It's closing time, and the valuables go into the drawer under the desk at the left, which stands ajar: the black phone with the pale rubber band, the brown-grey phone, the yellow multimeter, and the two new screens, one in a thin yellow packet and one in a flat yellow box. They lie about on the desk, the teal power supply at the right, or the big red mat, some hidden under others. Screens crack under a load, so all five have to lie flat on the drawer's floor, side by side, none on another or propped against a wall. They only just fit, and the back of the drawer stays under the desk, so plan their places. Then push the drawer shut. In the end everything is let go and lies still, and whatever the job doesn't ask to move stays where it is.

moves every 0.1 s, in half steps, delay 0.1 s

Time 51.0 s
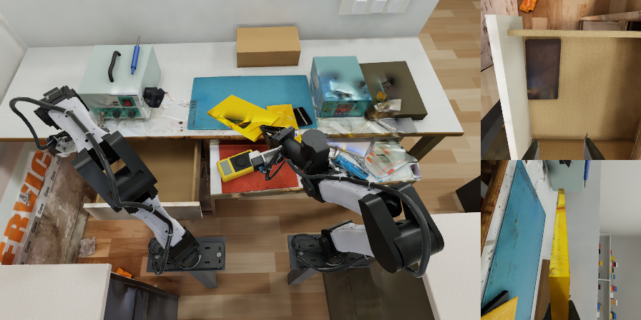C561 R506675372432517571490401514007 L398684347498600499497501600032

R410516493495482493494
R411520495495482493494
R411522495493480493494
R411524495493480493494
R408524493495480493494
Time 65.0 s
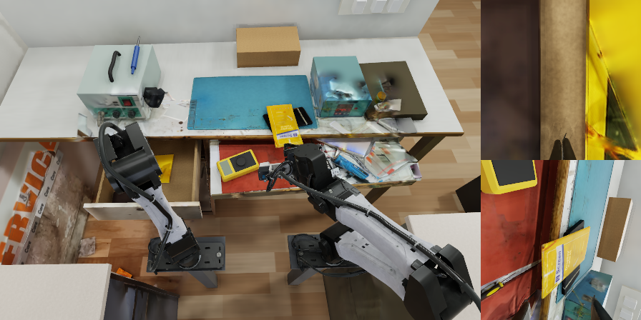C561 R530688360478554581489416553043 L410736350473596504501497600000

R533508504502514496500
R531508502502512496500
R529508503500512496500
R529506503502512496500
R527508503499512494500
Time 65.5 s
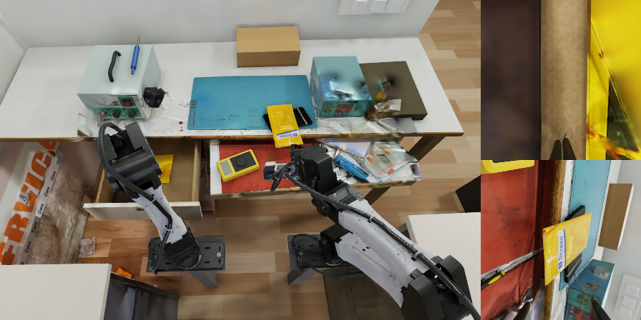C561 R535688360482552584493415552043 L410736350473596503501497600000

R520508502499510494500
R516506502499508494500
R514506502499506494500
R512508503497506494500
R510508503497506494500
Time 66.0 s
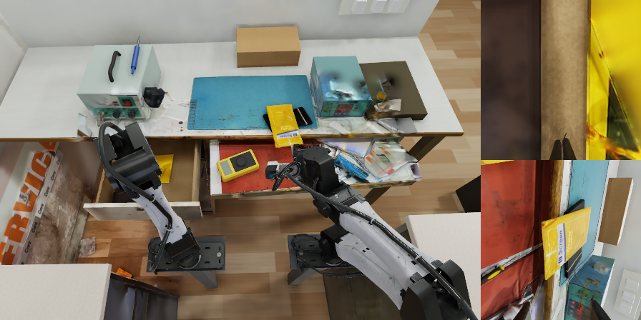C561 R536688360483551584494414551043 L410736350473596503501497600000

R510508503497506494500
R508506503500506496500
R506502501
R504502502
hold
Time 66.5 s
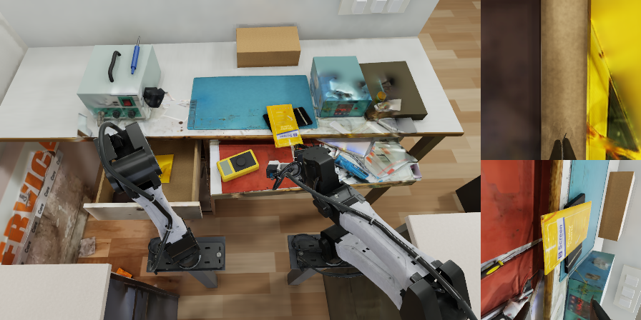C561 R537688360487551585494414551043 L410736350473596503501497600000

hold
hold
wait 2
L500502520506504499500
L499504540514506498500
L499502557520508498500
